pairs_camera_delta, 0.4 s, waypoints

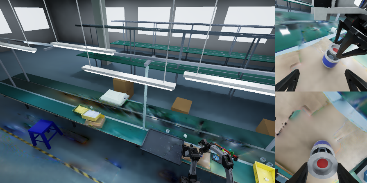R 885 839 1775, -4 69 72, 96 -16 21, 55. L 785 831 1794, 93 4 37, 34 29 -89, 89. Camera 1754, 0 -84 -54

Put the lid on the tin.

R: position x=+0 y=+0 z=+0 rotation rx=-0.1 ry=+0.0 rz=+0.0 grip=-41 | L: position x=+23 y=+45 z=-12 rotation rx=+14.2 ry=+4.8 rz=+3.8 grip=+1
